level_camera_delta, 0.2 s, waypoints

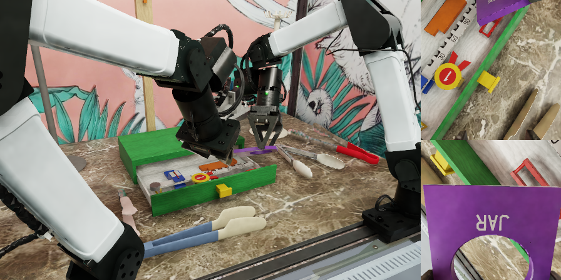R 131 301 684, -12 85 -51, 33 51 79, 80. L 15 262 550, 24 83 51, 87 5 -49, 45. Camera 410, 0 38 92, 100 0 0

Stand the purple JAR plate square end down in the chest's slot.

R482487506482526493458 L498478535507474493489
